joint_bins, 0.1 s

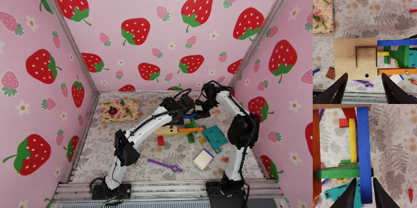R joints 6 118 107 -77 -26 -86, 394 -193 144, -2 44 -90, 100 3 -1, 39. L joints -54 121 131 -86 -18 -54, 304 -16 226, 37 0 -93, 4 -100 2, 76. Camera -107 71 893, 63 -1 -78, -2 -100 0

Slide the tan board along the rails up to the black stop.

125 119 130 124 127 125 0 128 128 128 128 128 128 201
